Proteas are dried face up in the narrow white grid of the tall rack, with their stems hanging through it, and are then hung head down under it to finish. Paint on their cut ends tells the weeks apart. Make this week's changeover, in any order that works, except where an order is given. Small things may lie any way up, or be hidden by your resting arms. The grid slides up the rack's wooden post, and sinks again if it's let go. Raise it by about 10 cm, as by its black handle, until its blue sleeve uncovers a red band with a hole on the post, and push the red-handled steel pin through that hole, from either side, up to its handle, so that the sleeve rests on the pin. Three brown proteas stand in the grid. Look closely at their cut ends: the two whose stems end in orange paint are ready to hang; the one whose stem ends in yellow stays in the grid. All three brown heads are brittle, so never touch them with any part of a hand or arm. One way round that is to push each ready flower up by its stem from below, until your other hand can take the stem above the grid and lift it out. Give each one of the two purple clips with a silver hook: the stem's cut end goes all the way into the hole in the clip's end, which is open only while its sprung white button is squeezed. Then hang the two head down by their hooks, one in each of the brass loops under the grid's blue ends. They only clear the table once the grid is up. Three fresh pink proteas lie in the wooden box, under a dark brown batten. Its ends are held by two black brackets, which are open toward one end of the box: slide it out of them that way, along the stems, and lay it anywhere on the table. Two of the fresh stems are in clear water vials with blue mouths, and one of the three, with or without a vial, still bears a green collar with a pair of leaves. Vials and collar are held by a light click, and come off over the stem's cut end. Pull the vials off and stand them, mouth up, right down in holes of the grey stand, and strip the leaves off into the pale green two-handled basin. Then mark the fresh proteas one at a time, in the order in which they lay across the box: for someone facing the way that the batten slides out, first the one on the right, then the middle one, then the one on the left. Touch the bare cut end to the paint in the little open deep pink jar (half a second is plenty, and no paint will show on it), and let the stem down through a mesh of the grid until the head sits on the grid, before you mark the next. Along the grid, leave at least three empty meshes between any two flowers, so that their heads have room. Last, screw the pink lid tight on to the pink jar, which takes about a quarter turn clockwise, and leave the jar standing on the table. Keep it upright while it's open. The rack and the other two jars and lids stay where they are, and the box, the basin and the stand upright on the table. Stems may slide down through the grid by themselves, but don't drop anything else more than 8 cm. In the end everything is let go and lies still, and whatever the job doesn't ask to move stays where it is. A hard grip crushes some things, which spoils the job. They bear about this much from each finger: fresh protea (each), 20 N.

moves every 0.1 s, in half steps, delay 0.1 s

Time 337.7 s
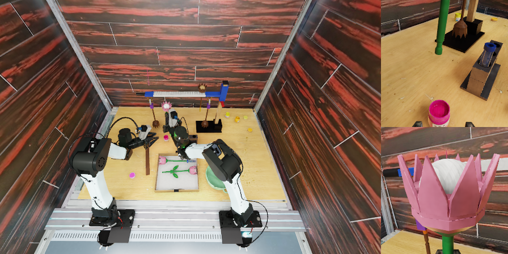C551 R473649397457480588588511546008 L456689385580520556558494419033

R538424528496508489500 L518478518485492492500
R518468519494504487500 L512492513486494494500
R517476520491504486500 L515482514490494495500
R521470521491504486500 L518470518492494494500
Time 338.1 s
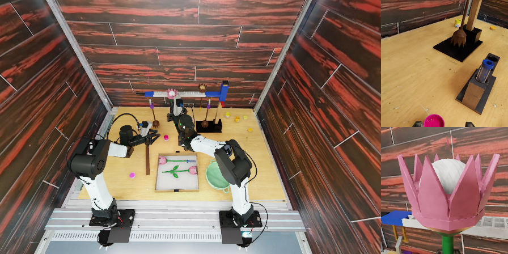C551 R479636400461480590590510542008 L457688386580521556560487421033

R530446524494506487500 L523460520494494494500
R526446515497504490500 L520466517496496493500
R527438515500504492500 L518466519494494494500
R527444513497504490500 L518468519491494492500
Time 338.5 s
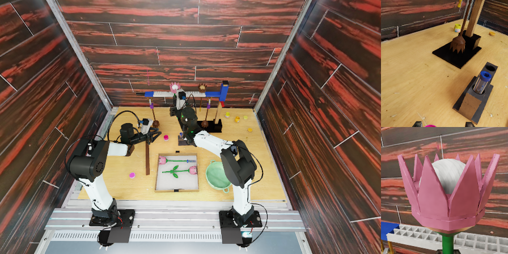C551 R484627403463482591592508539008 L459684387580521557560483422033

R528446517495504489500 L523462520491494492500
R537436518495506489500 L522458518493494492500
R540428515496506489500 L520462517494494494500
R540426515496504489500 L518468518494494494500
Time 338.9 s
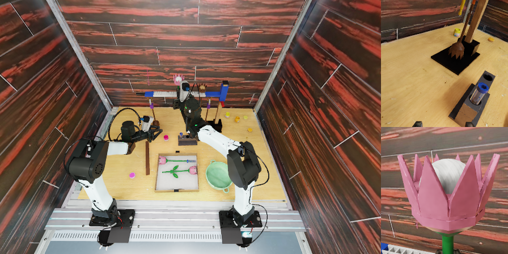C551 R490616406467483593593507535008 L461680389579520557561479423033

R526454509495502489500 L513476515496496495500
R528454508494502487500 L520464519493494492500
R532450509491504486500 L528448523490494488500
R535444510492504488500 L530440524490494488500
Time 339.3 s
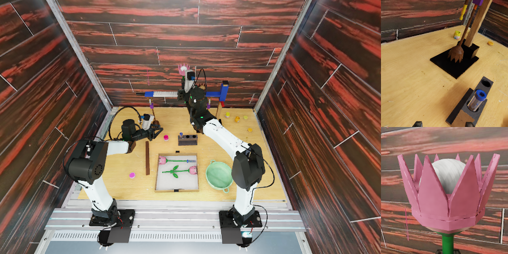C551 R495606408469485594594505532008 L463678390579521557561474425033

R538442509495506489500 L527442521493494490500
R527466506493504490500 L525446522488492489500
R516486505492502488500 L528448523486490488500
R510492514493500490500 L530446522486492488500
